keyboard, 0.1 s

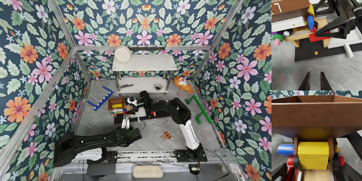R -75 806 467, -96 24 -15, -15 1 99, 94. L -75 780 313, -9 61 79, 99 14 0, 19. Camera 908, 0 78 63, 100 0 0

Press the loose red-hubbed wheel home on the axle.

-
